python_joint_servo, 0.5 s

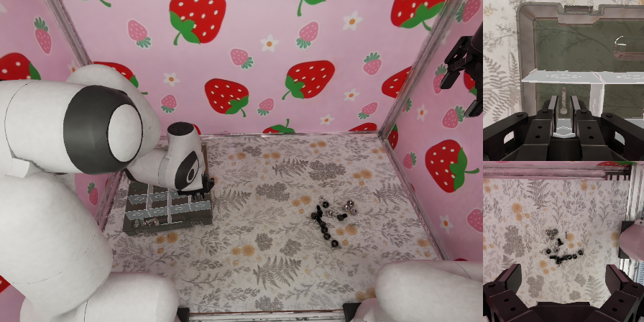R joints -4 -38 -6 -122 -4 84 35, 321 -385 519, 0 0 -100, -100 -1 0, 85. L joints -2 10 -9 -152 6 162 111, 413 215 54, 0 0 -100, -13 99 0, 13. Camera -114 53 866, 64 0 -77, -2 -100 -2
right.servo_j([-0.069, -0.670, -0.108, -2.131, -0.070, 1.464, 0.610])
right.gripper.move(0.085)
left.servo_j([-0.030, 0.177, -0.165, -2.648, 0.101, 2.821, 1.940])
left.gripper.move(0.013)

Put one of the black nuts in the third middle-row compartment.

left.servo_j([-0.076, 0.017, -0.268, -2.671, 0.020, 2.688, 1.876])
left.gripper.move(0.032)
